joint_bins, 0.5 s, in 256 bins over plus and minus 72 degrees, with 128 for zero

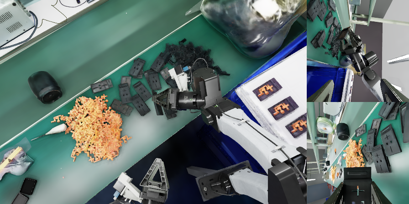R joints 5 85 39 3 -48 41, 336 -76 130, 43 78 -45, 1 -51 -86, 41. L joints -95 56 13 32 -67 -107, 134 -11 200, 89 -46 -7, 12 8 99, 74. Camera 152 -2 779, 27 -8 -96, -31 -95 0

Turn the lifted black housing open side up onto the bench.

117 133 107 189 107 176 83 128 128 128 128 128 128 204
